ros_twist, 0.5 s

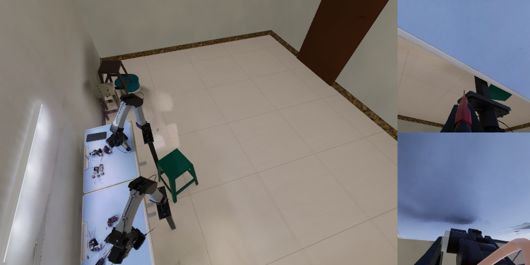R 219 -265 197, 24 -45 -86, 87 50 -2, 49. L 140 506 278, -21 -12 -97, 57 -82 -2, 13. Camera -94 800 1466, -20 -59 -79, -95 32 0

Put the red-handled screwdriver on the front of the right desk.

right_twist: {linear: {x: -0.001, y: 0.000, z: 0.000}, angular: {x: 0.01, y: -0.02, z: 0.00}}
right_gripper: {position: 0.077}
left_twist: {linear: {x: 0.084, y: -0.198, z: -0.001}, angular: {x: 0.24, y: 0.30, z: -1.44}}
left_gripper: {position: 0.000}
